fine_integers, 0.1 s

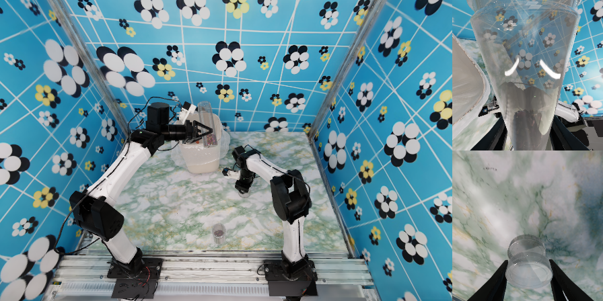R 344 -138 46, -1 0 -100, 91 -42 -1, 55. L 403 26 370, 27 -92 -27, -42 -37 83, 54. Camera -103 -50 899, 62 0 -78, 1 -100 0
34358,-13830,4604,-26382,-16920,83,5534,40265,2555,36991,18739,-2330,5694,5357

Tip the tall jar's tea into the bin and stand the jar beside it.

34129,-13992,4606,-26391,-16923,285,4854,40245,2534,36965,18727,-2344,5662,4726
